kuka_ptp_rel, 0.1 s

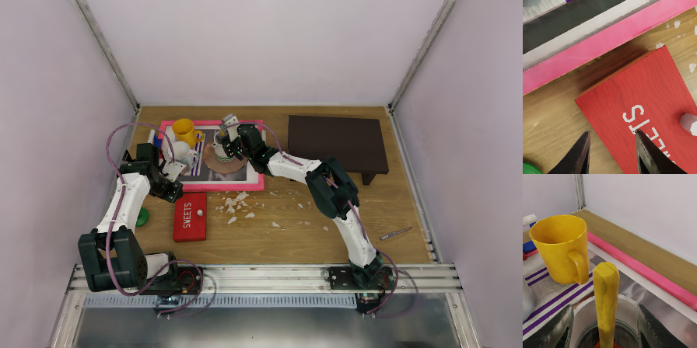R joints 45 129 94 17 0 -1, 467 152 150, 68 66 -31, 70 -71 1, 35. L joints 7 73 53 -56 12 30, 252 297 106, 25 -18 -95, -42 -90 6, 23. Camera -173 16 950, 51 0 -86, 0 -100 0

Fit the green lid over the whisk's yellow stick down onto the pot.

R: PTP_REL {A1 -0.02, A2 -1.83, A3 -3.12, A4 0.85, A5 -0.02, A6 -0.02}
R: GRIP(35.6)
L: PTP_REL {A1 3.05, A2 -3.86, A3 -3.39, A4 3.28, A5 -0.92, A6 -2.81}
L: GRIP(34.7)
